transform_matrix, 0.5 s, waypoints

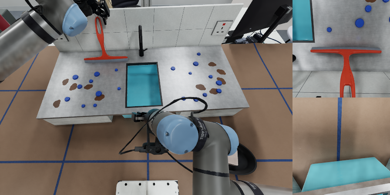R 372 -10 159, 50 18 -85, -3 98 19, 87. L 742 219 334, 27 1 -96, -3 100 0, 87. Camera 154 -2 700, 49 0 -87, -2 -100 -1
right matrix: -0.864 -0.030 0.503 0.372 0.071 0.981 0.180 -0.010 -0.499 0.191 -0.845 0.159; gripper: 0.087
left matrix: -0.961 -0.026 0.274 0.742 -0.024 1.000 0.011 0.219 -0.274 0.004 -0.962 0.334; gripper: 0.087

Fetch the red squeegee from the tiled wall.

right matrix: -0.864 -0.029 0.503 0.373 0.071 0.981 0.179 -0.010 -0.499 0.190 -0.846 0.159
left matrix: -0.963 -0.035 0.265 0.762 -0.031 0.999 0.019 0.220 -0.266 0.010 -0.964 0.265
